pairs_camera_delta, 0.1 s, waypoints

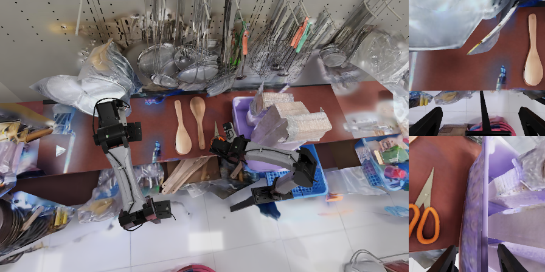R 156 15 1085, 22 -38 90, 88 -32 -35, 52. L -305 -17 865, -18 -8 98, 98 -8 17, 92. Camera 1121, 13 -39 -91

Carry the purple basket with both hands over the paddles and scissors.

R: position x=-5 y=+8 z=-68 rotation rx=+4.7 ry=+0.0 rz=-3.6 grip=+1 | L: position x=+0 y=+0 z=+0
